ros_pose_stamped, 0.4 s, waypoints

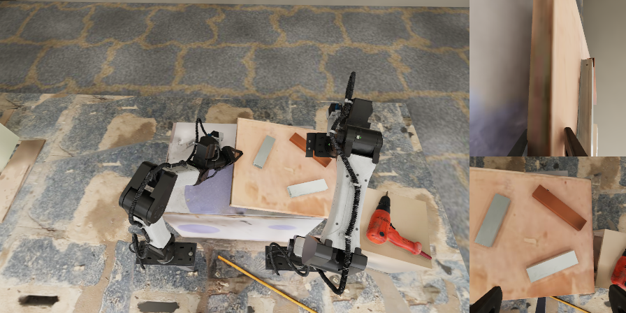R 280 -281 298, 48 -2 -88, -3 -100 1, 94. L 372 -15 70, 51 -71 -49, 1 -56 83, 28. Camera -116 -33 943, 48 3 -88, 4 -100 -1
right_pose: {position: {x: 0.2800, y: -0.2806, z: 0.2981}, orientation: {x: 0.969, y: -0.011, z: 0.248, w: 0.008}}
right_gripper: {position: 0.0940}
left_pose: {position: {x: 0.3722, y: -0.0146, z: 0.0696}, orientation: {x: 0.852, y: 0.129, z: 0.232, w: 0.451}}
left_gripper: {position: 0.0283}

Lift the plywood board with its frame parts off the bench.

right_pose: {position: {x: 0.2800, y: -0.2806, z: 0.2982}, orientation: {x: 0.969, y: -0.011, z: 0.248, w: 0.008}}
left_pose: {position: {x: 0.3822, y: -0.0054, z: 0.0400}, orientation: {x: 0.851, y: 0.137, z: 0.253, w: 0.440}}
left_gripper: {position: 0.0423}
